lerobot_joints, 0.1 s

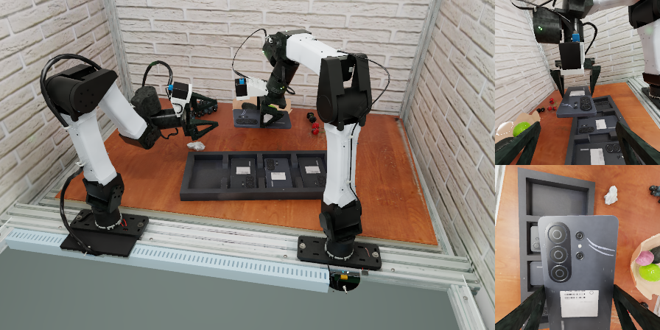R joints 30 102 101 -73 -16 -73, 315 -67 207, 9 37 -93, 96 23 18, 78. L joints -17 88 24 75 59 4, 270 68 228, 23 -97 10, -94 -24 -24, 91. Camera -601 -174 701, 80 13 -59, 16 -99 0
{"right_j1.pos": 30.0, "right_j2.pos": 102.2, "right_j3.pos": 101.2, "right_j4.pos": -72.8, "right_j5.pos": -16.0, "right_j6.pos": -73.2, "right_grip.pos": 85, "left_j1.pos": -17.4, "left_j2.pos": 87.6, "left_j3.pos": 23.7, "left_j4.pos": 75.3, "left_j5.pos": 59.3, "left_j6.pos": 4.4, "left_grip.pos": 99}

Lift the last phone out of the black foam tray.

{"right_j1.pos": 30.5, "right_j2.pos": 99.6, "right_j3.pos": 100.4, "right_j4.pos": -71.1, "right_j5.pos": -18.8, "right_j6.pos": -74.9, "right_grip.pos": 40, "left_j1.pos": -17.3, "left_j2.pos": 88.1, "left_j3.pos": 23.8, "left_j4.pos": 75.2, "left_j5.pos": 58.5, "left_j6.pos": 4.4, "left_grip.pos": 100}
